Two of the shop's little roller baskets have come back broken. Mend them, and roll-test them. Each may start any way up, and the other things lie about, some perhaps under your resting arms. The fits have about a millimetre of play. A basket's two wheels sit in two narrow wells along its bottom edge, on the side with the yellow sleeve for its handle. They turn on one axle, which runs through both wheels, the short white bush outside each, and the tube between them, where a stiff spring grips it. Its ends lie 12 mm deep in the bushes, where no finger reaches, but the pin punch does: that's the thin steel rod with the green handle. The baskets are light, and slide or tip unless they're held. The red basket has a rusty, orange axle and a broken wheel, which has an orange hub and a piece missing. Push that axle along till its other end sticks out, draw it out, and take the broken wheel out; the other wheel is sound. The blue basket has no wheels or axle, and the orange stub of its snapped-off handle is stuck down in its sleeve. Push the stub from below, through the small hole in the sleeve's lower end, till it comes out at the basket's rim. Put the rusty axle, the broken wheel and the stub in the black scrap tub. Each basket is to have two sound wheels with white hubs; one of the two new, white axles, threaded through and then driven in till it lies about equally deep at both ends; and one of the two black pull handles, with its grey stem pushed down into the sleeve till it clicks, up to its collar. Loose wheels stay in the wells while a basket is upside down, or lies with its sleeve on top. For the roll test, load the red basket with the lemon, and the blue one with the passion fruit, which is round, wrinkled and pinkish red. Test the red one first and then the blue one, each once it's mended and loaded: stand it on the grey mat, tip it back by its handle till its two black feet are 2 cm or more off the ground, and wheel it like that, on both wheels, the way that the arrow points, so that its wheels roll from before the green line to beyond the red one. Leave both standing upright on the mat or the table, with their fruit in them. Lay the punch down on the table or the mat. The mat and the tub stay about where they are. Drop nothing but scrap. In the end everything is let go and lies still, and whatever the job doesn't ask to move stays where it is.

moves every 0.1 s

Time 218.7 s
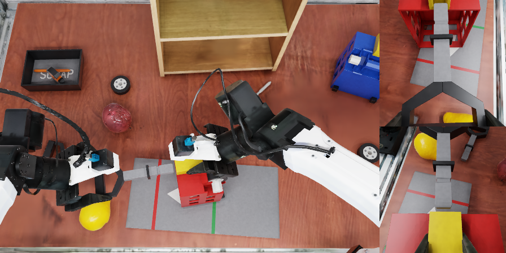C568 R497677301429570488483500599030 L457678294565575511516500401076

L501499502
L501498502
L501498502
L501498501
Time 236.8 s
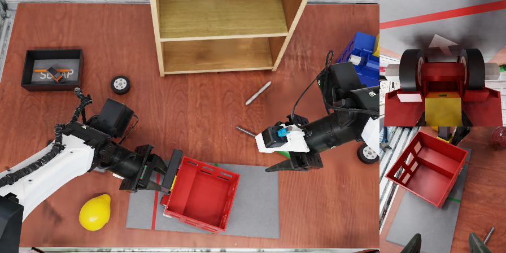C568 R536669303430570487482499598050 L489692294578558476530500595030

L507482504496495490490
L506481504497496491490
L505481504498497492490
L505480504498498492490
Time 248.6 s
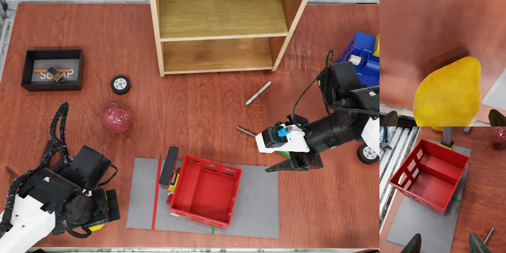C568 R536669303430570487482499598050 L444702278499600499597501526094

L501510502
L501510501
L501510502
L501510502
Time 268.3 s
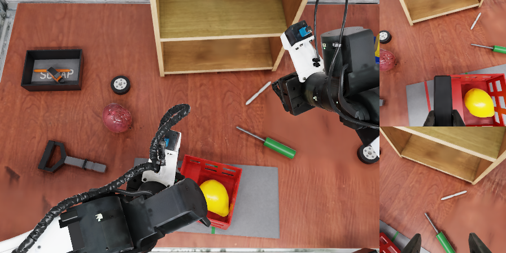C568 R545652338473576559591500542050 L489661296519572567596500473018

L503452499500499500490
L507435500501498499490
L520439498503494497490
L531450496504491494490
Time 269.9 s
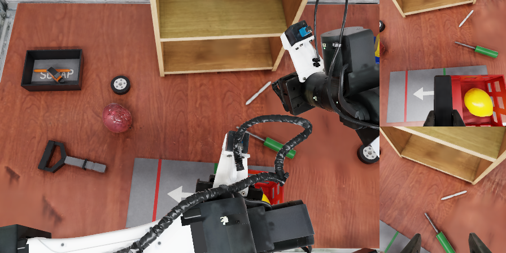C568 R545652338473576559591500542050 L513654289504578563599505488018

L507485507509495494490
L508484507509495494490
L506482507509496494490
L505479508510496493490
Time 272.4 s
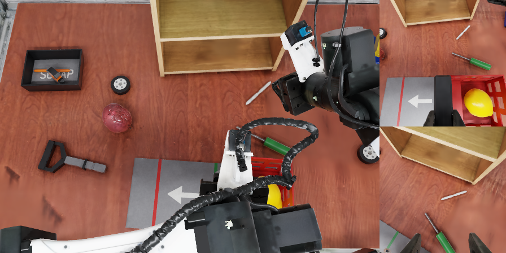C568 R545652338473576559591500542050 L515650291505572569600500493018

L500502500
L500509500
L501515501
L502519501499500500490
L504518502498500498490
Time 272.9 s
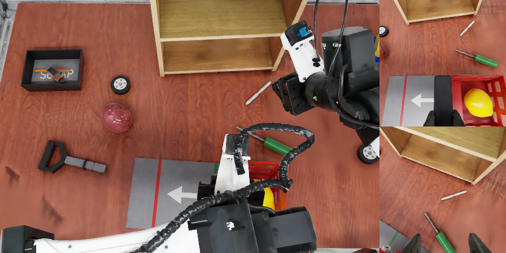C568 R545652338473576559591500542050 L514655291502572569600504493018

L506515502498501496490
L506513502498501495490
L507511502498501495490
L507507501498501496490
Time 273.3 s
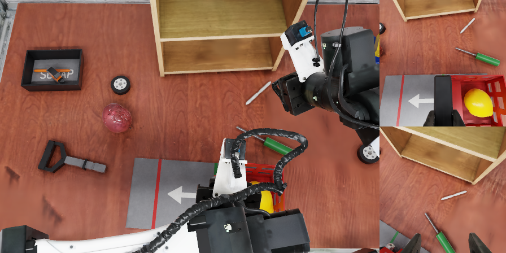C568 R545652338473576559591500542050 L514659291503572569600502493018

L507507501497501497490
L506508501497501497490
L505511501497501498490
L505513501497501498490
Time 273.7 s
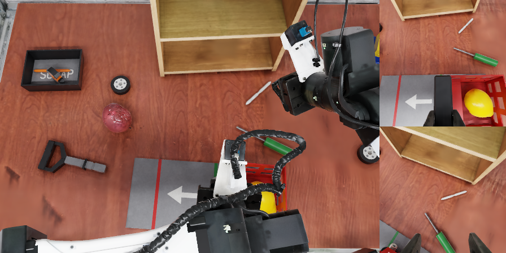C568 R545652338473576559591500542050 L515660291505572569600501492017

L505512501496501499490
L505511501496501499490
L504510500496501500490
L504510500496501500490
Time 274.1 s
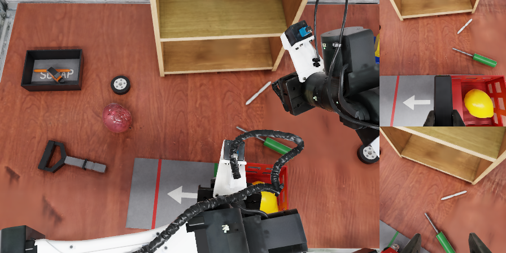C568 R545652338473576559591500542050 L515660291506572570600499493017

L503509500496501500490
L503509500496501501490
L503509499496501501490
L503508498497501501490
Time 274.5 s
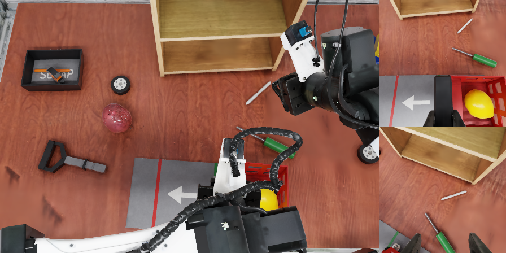C568 R545652338473576559591500542050 L515661292506572569600498493017

L503507497497501501490
L502507498
L501506498
L501506498
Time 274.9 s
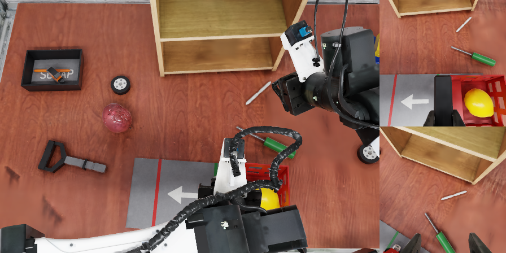C568 R545652338473576559591500542050 L515661292507573568600498493017

L501506498
L501505498
L501505499
L500505499
L500504499
L500504499
L500504499
L500504499
L500504499
L500504499
L499503499
L499503499
L499503499
L500503499
L499503499
L499503499
L499503499
L499503499
L499503499
L499502499
L499502499
L499502499
L499502500
L499502500
L499502500
L499502499
L490504500500500495490
L481506501499500489490
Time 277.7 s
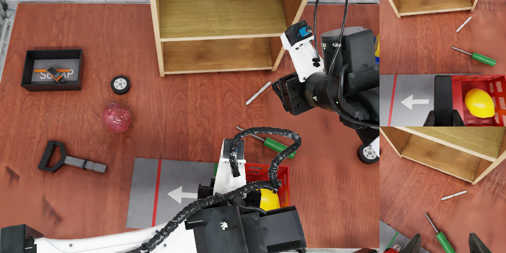C568 R545652338473576559591500542050 L514661291508572569600496492017

L476508502498500485490
L480508503497500485490
L486508502497501487490
L493506501498502492490
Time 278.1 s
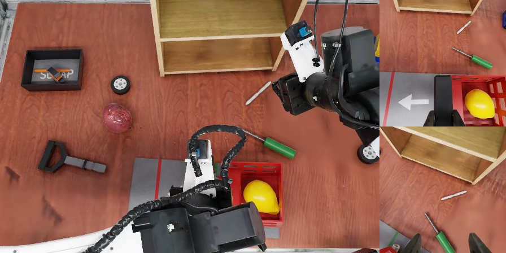C568 R545652338473576559591500542050 L507663292518571568598480494017

L495506501498502493490
L496506501498502494490
L494507501498501493490
L495506501498501493490
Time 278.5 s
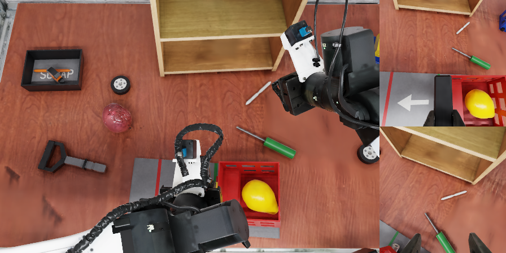C568 R545652338473576559591500542050 L504664292523570568597475493017

L495506501498501493490
L495506501498501493490
L498506501498501494490
L501505500499501496490
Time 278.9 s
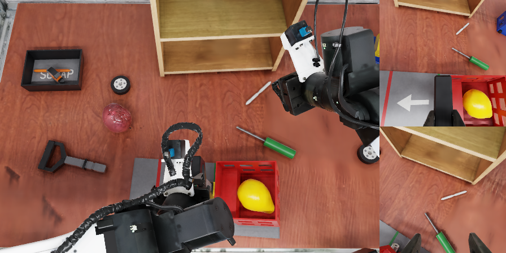C568 R545652338473576559591500542050 L501665292526569567595470494017

L503503500499501497490
L503503500
L503503500
L503503499
L502503499
L502503499
L502503499
L502503499
L503503499
L503503499
L503503499
L503503499
L493503500
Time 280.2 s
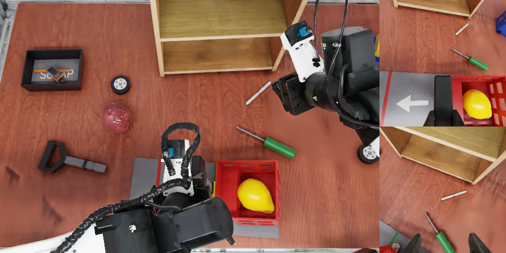C568 R545652338473576559591500542050 L501665293527569568595469493017

L484503501
L471503502
L460501502
L464499501500502503490
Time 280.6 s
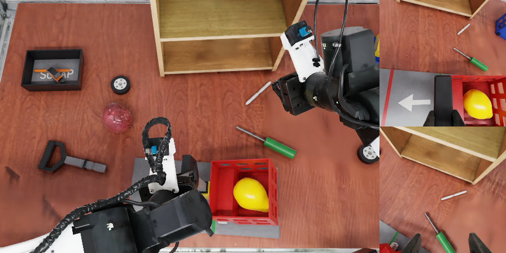C568 R545652338473576559591500542050 L497667293531568566593463495018

L458497500501502505490
L452497502502502507490
L455497501503501507490
L450496502504501507490
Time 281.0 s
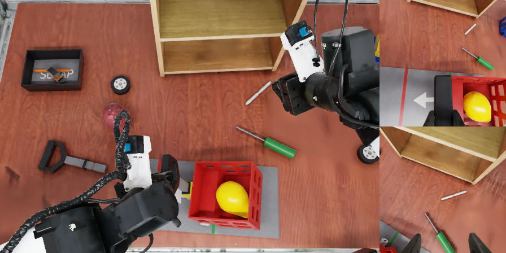C568 R545652338473576559591500542050 L486667294533569564592461495018

L449496503504501508490
L454497503504500507490
L452496503504500508490
L451496503504500508490
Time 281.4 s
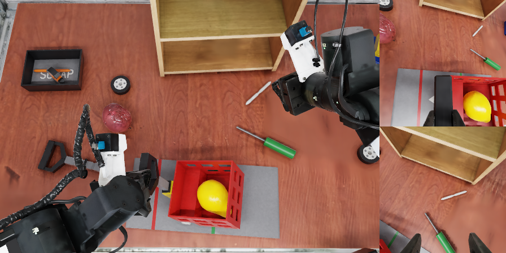C568 R545652338473576559591500542050 L475667295533570564592461494018

L455497502504500507490
L456497501504500508490
L462496501504501508490
L466494501505501506490
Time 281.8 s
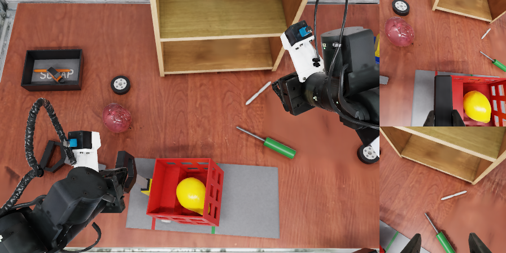C568 R545652338473576559591500542050 L464667295532570564592462495017

L470494501505501506490
L475494500505501506490
L477494500505500506490
L478494500505500506490
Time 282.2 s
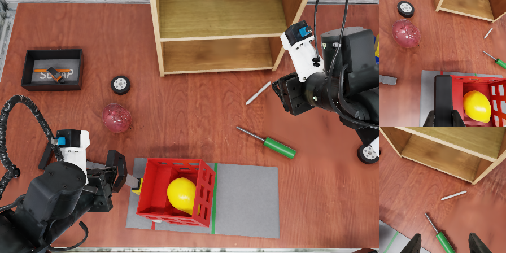C568 R545652338473576559591500542050 L460666296534570563592462493017

L477495500505499506490
L477494500505499506490
L478495500505499506490
L478494500505498506490
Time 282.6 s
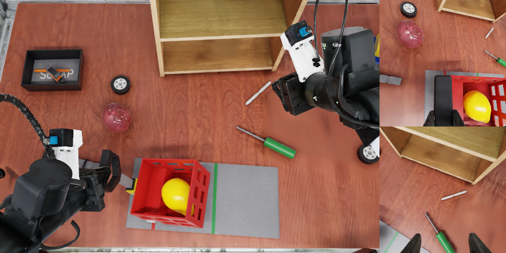C568 R545652338473576559591500542050 L457667296534570563592461493017

L481494500506498506490
L484494500506498506490
L486494500506497506490
L486494500505497506490
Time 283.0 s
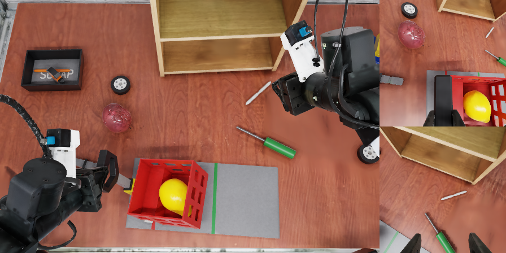C568 R545652338473576559591500542050 L456667296535570563592462492018

L486494500505497506490
L486494500505497505490
L487495501505496505490
L489496503504496504490
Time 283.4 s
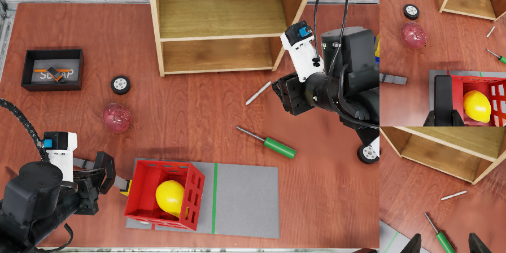C568 R545652338473576559591500542050 L454666295534570564593464490018

L492496504503496503490
L493496505503497503490
L494497505503497502490
L494497505503497502490
